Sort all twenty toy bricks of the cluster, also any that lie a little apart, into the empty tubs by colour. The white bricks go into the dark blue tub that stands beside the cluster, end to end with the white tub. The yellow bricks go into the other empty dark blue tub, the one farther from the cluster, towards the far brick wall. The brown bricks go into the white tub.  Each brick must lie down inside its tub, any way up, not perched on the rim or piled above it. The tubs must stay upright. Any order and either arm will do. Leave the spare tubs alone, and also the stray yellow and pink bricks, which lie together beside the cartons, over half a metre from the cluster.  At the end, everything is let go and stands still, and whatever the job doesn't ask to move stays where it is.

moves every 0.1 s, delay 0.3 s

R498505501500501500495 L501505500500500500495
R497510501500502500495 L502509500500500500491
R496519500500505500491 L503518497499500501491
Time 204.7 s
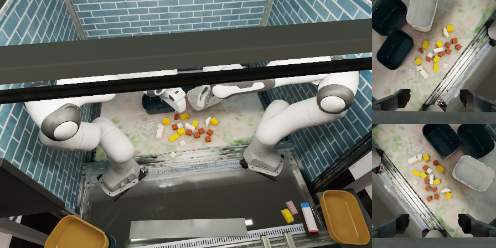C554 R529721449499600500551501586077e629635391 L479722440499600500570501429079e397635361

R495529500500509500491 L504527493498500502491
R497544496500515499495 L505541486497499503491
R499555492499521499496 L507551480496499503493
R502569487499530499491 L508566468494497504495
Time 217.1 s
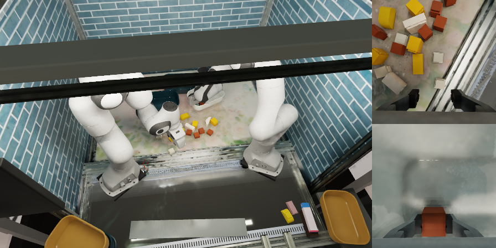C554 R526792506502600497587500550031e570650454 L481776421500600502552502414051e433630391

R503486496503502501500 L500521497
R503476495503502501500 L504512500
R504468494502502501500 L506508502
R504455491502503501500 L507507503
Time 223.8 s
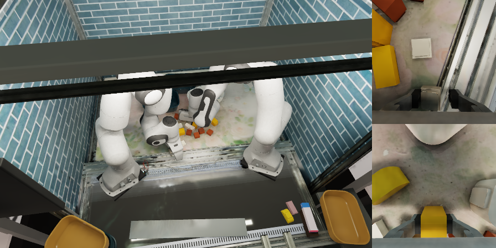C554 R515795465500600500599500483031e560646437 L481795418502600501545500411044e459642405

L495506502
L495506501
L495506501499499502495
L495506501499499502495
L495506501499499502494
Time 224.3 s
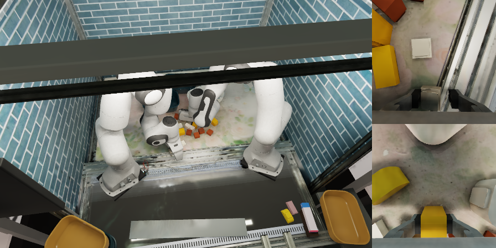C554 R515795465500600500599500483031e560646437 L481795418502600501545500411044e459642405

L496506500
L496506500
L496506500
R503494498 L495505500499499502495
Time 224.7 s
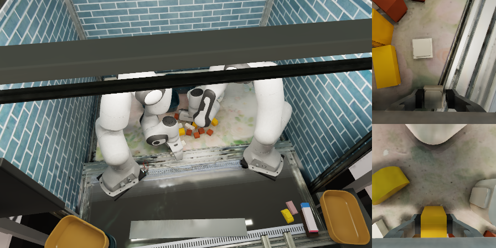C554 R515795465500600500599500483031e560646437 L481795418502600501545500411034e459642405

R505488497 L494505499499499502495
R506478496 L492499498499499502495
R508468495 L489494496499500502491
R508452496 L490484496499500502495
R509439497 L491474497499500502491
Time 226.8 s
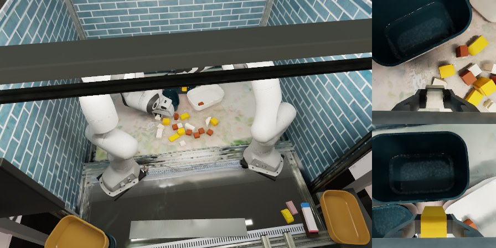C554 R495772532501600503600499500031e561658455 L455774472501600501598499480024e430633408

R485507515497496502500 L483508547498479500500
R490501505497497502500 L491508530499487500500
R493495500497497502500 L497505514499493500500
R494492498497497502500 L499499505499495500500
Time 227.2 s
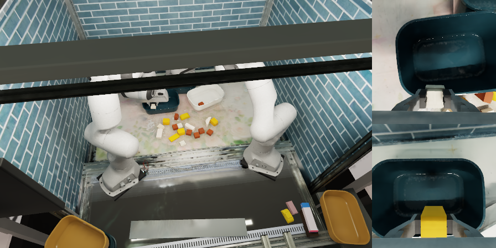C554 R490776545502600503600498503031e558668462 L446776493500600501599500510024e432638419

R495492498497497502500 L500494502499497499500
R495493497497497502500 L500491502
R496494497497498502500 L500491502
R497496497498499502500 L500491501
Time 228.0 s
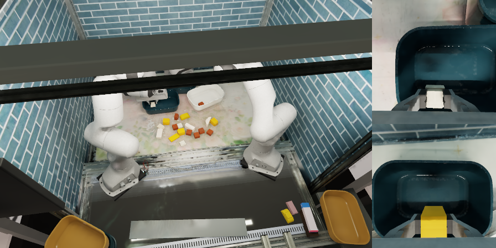C554 R488775545500600501600500506031e557671463 L446779497499600500599501516024e433641424

R501499499 L499496498
R501499499 L499499497
R501499499 L500501497
L500502497
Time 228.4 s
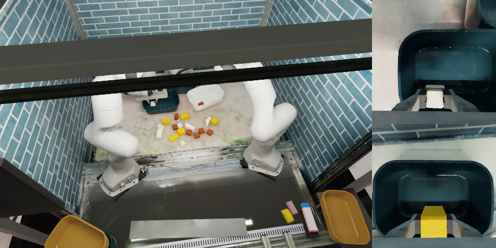C554 R488775545500600500600500506031e557671463 L445777497500600499599500517024e433640423

L500502497
L500502497
hold
hold
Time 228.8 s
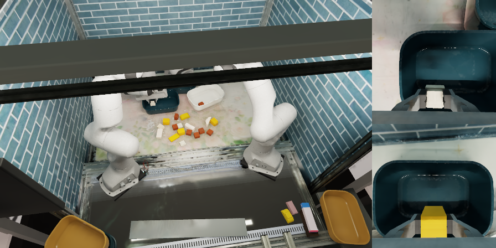C554 R488775545500600500600500506031e557671463 L445777497500600499599500517024e432640422

hold
hold
hold
R498511502 L501509506
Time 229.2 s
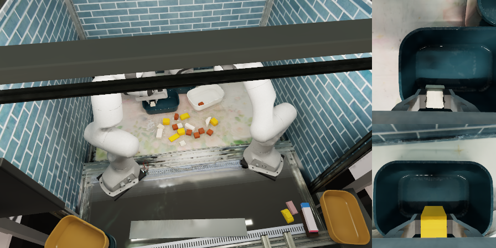C554 R488775545500600500600500506031e557671463 L445777496500600499599500516024e432640423

R496522505 L502519510
R495533506 L502529509
R495543507 L501539508
R493545508 L500542507
R492544510 L500542508
R492535511 L500534509
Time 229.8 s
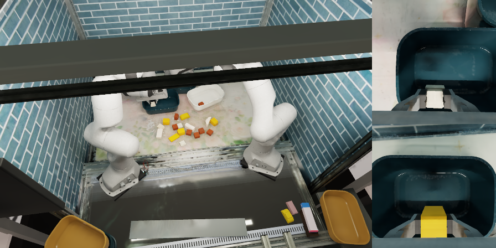C554 R489780544501600498600499506031e556673464 L446780496501600500598499518024e433642425

R491526511 L501527510
R491516512 L501518510
R491510512 L501512510
R493504510502500502514 L501507509500502500520
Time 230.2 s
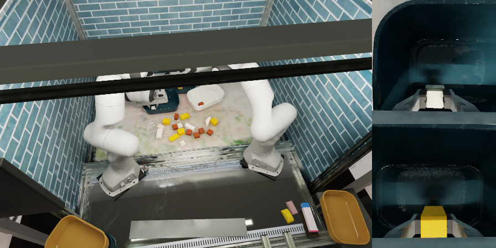C554 R490790543502600498600499506031e555677466 L445789495500600500598500518024e435646431

R494502508502500502512 L501503507500502500520
R496497506502500501509 L500497504500502500515
R497491504 L499491501
R497481504 L499481501
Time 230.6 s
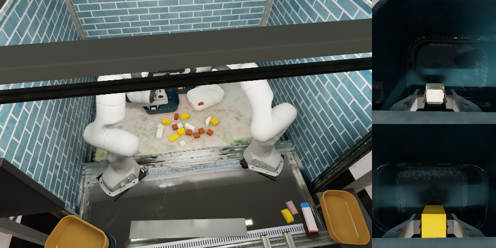C554 R489791544501600498600499505045e555678466 L445790495500600500598500518044e435647432

R497473503 L499473499
R498459500501497501500 L500458494
R499449496501495500500 L501447490499503501500
R507455476500483500509 L507453474499506502509
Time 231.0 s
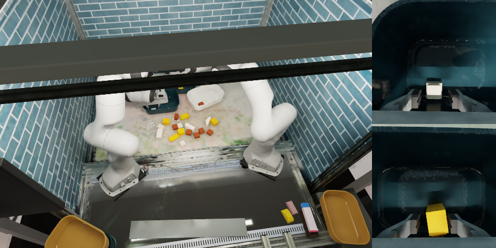C554 R488787545500600499600500505043e555676465 L446787496501600501598499518044e434644429

R515466457500473500509 L513463458499508502509
R526483435500463499506 L518479438499510502507
R534493421501457499500 L520492424499511502500
R539499414503453499500 L521504418499512502500
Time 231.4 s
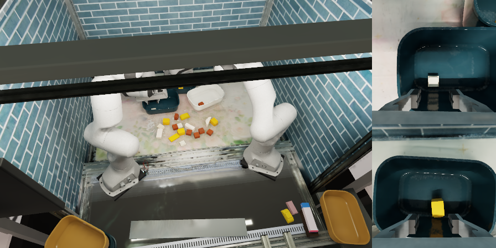C554 R488773541499600499598501518052e559667461 L447774493502600501599498514051e431638419

R541499412504451500500 L522512417501512502500
R542498412504451501500 L521521421501512501500
R542497414504451501500 L520528424501511501500
R541496416504451501500 L514532440501509501500
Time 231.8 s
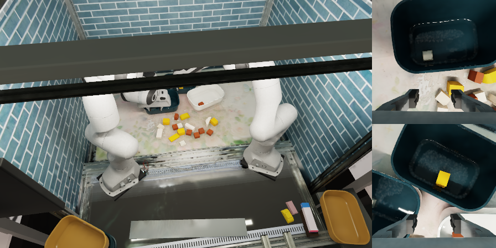C554 R496772517500600496580502560052e566653453 L454774471501600499600499503051e430633408

R540495418504451501500 L510534455500506501500
R537497421504451502500 L505529475
R535498423505451502500 L503525488
R533509425505451502500 L502519497
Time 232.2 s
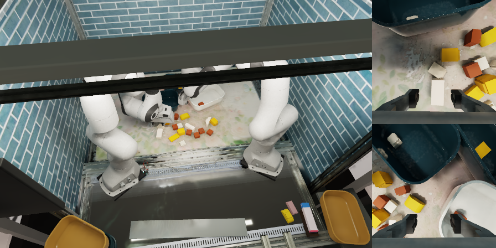C554 R508773490501600496541504591052e574641441 L458781450501600501600499492051e432633406

R531520426504452502500 L502513502
R526531441503462503500 L502509504
R519538455502471503500 L503507505
R509533474501482503500 L503507505
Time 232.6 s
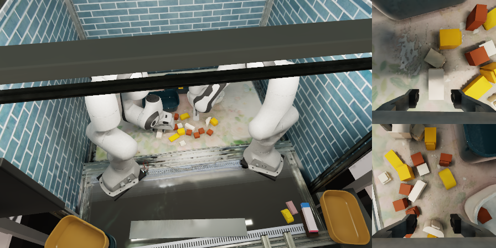C554 R519776465502600498491502600052e578636432 L458786446500600500600500491051e436635409

R500529487500491503500 L503507505
R492521496500497503500 L503507505
R488514501 L503506504
R487509502 L502505503
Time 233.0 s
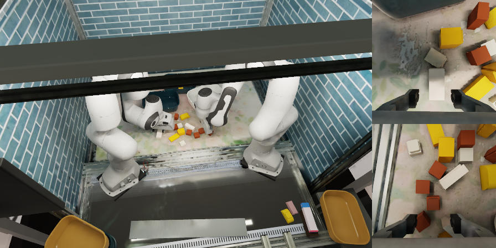C554 R527784453502600500467501594052e577636431 L458786446500600500600500491051e437635410

R486506503 L502503502
R486506504
R486506504
R487506503 L500498499
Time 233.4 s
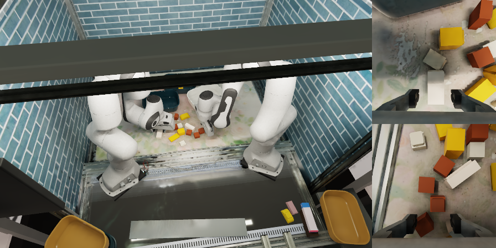C554 R528786452502600500466501594052e575637433 L459788447500600500600500491051e438636412

R491506502 L499497499
R494505501 L499497499
R498502501 L499497499
L499497499
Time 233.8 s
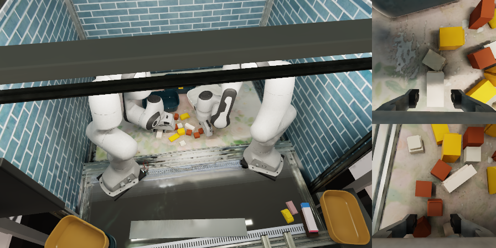C554 R525787453500600501466499594052e574638434 L459788447500600499600500491051e438637413

R501498500 L499497499
R502497500 L499497499
R502497500 L499497499
R502497500 L499497499
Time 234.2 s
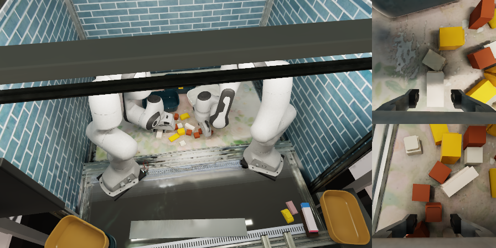C554 R524788453500600500466500594052e572640436 L459788447500600499600500491051e438637413

R502497500 L499498499
R502497500 L499498499
R502497500 L499498498
R502497500 L498499498
R502497500 L498499498
R502497500 L499500498
R502498500
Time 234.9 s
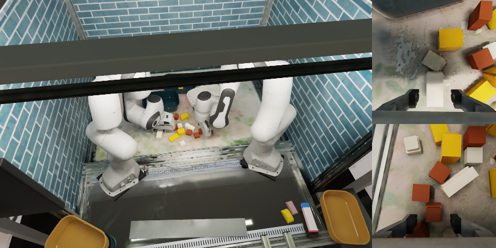C554 R524788453500600500466500594052e572639436 L459788447500600500600500491051e438636412

R502498499
R502499499
hold
hold
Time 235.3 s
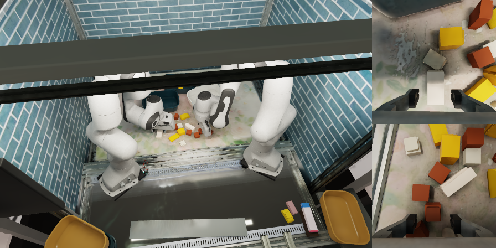C554 R524788453500600500466500594052e572639436 L458787447500600500600500491051e438636412

hold
hold
hold
R499505501 L501505502
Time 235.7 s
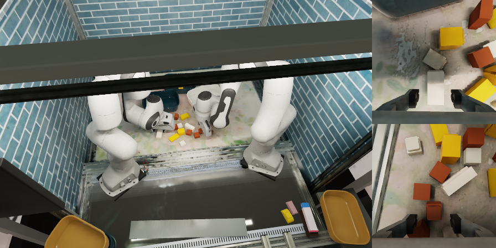C554 R525787453500600500466500594052e573639435 L458787447500600500600500491051e438636412

R498510502 L502510503
R498515502 L502515503
R497520500 L502520503
R496523498 L501523502
R495525497 L501525502
R494523498 L501523502
R493520500 L502521503
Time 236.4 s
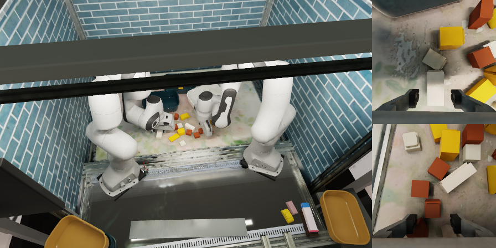C554 R526789453500600501466498594052e571640436 L458789447500600500600500491051e439637414

R492517501 L503517505
R492514502 L504513505
R492512502499500500495 L504511506500500500495
R493511502499500500495 L504510506500500500495
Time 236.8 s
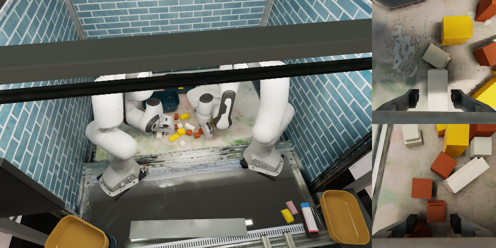C554 R527792452500600501466499594052e568642437 L458792446500600500600500491051e441639417

R493511502499500500491 L504510506500500500491
R493511502499500500492 L504510505
R494510501499500500495 L503510504500500500495
R495509500 L502508503
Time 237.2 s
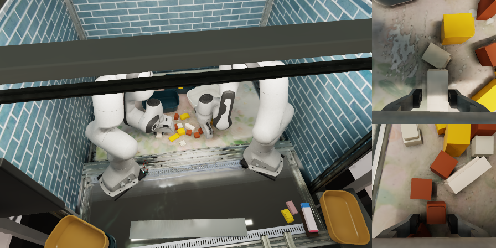C554 R526792452500600501466499594044e567642437 L458793446500600500600500491042e442640419

R497509499 L501506501
R498508498 L500502500
R499508497
R500507496 L500497500
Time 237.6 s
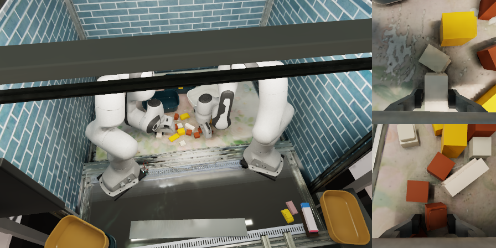C554 R525793453499600501467499594038e566643438 L459795447500600500600500491037e443642421

R502496497500500500495 L498490497500500500495
R504485500501500500495 L496484494500500500495
R505472501502500500491 L495474492500500500491
R507462500502500500491 L494465491500500500491
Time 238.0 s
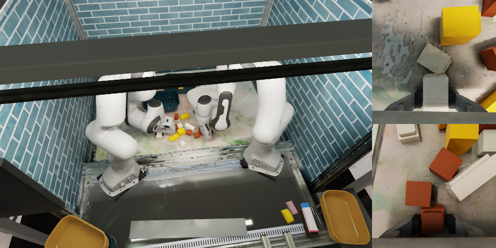C554 R525797451500600498466502594036e565645440 L459796447499600500600500492034e443643422

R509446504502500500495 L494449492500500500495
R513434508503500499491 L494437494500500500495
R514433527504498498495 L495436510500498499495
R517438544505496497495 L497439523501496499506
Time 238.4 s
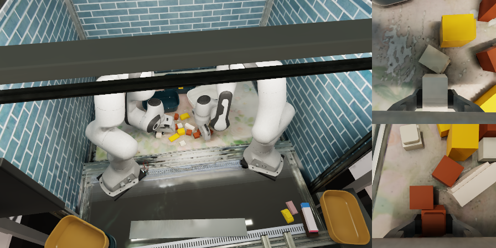C554 R522793450499600497467502594031e569642438 L458792448499600499600501493031e440639416

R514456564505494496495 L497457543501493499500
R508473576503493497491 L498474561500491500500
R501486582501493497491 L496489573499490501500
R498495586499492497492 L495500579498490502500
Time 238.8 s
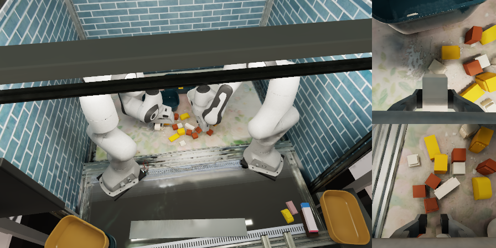C554 R521776460497600499465500594022e579635432 L457776455501600501600499496031e430632404

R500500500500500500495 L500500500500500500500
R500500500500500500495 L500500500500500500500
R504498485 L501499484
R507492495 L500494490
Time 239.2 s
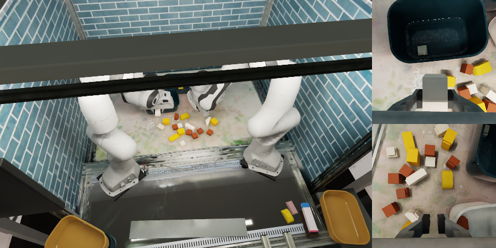C554 R519773481497600502462498592000e582636434 L457771475502600503600498506031e429632404

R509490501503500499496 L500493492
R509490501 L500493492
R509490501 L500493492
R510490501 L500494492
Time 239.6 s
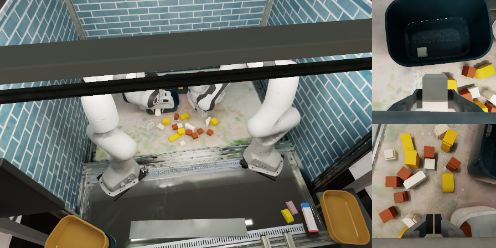C554 R517775477497600500461499592000e581637437 L457772474501600502600499505031e430632406

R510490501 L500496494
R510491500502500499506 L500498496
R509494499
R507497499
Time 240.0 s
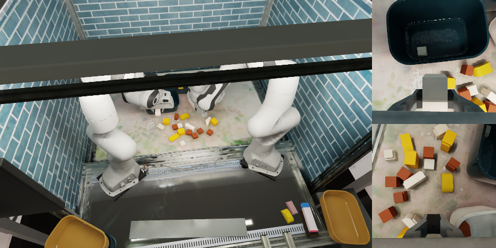C554 R517774478497600501461498592000e581636436 L457770472502600503600498505031e429632404

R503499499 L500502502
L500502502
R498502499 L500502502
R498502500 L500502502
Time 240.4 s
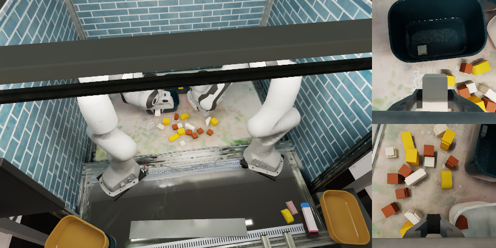C554 R520772478498600503462496592000e582635433 L457770471503600503600497505031e428631403

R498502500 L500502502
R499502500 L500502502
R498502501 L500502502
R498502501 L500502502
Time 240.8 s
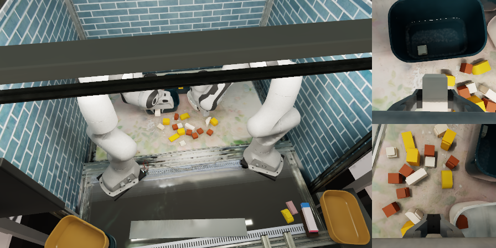C554 R520772477498600503462496592000e583635433 L457770471503600503600497505031e428631403

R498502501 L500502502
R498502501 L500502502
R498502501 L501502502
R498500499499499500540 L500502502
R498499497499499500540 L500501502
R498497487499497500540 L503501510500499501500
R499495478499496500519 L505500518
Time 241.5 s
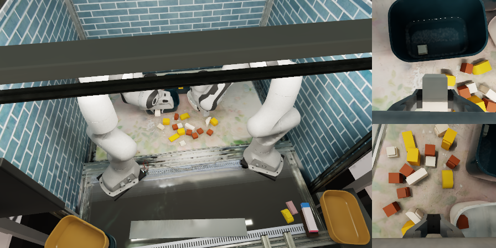C554 R520772477498600503461497592012e582635433 L457770471502600503600497505031e428631403

R501495464499493499505 L509500533499497501500
R504495453499491499500 L512501544499496501500
R507507447500490498500 L516502559498494502500
R509518446501489498500 L519504569498492502500
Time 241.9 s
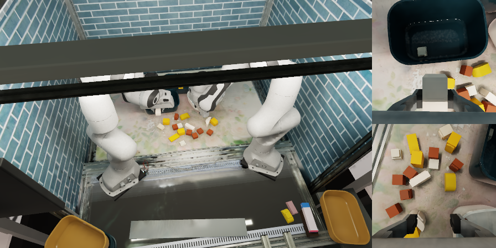C554 R518772473498600500457499590051e582635432 L458770475502600503600498506031e430633406

R510533457502492499500 L519512568498492501500
R508546468502495500500 L518520563498493500500
R508543479 L512524543498495500500
R507538485 L507523526498497499500
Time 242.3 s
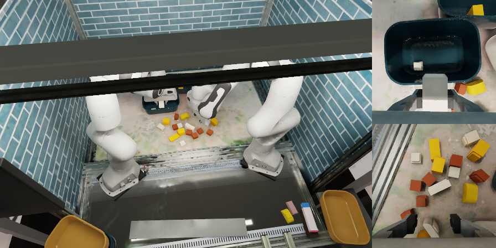C554 R519776458501600499446502584051e580635431 L463769492499600502599501512031e435637414

R503524491 L505515512498498498500
R498511496 L504505504499498497500
R494502499501502502500 L503497502500499497500
R494499499502501503500 L502493501500499496500
